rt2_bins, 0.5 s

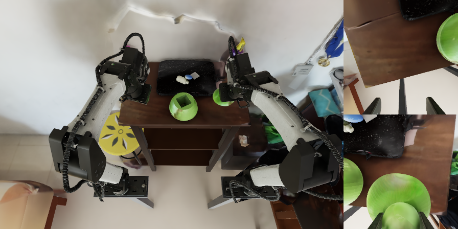R 325 -169 160, 45 5 -89, 9 -100 -1, 39. L 306 170 170, 29 -9 -95, -28 -96 1, 51. Camera -124 32 844, 46 2 -89, 1 -100 -2

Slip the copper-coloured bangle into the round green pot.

0 129 176 125 128 134 140 255 119 171 135 121 108 131 119
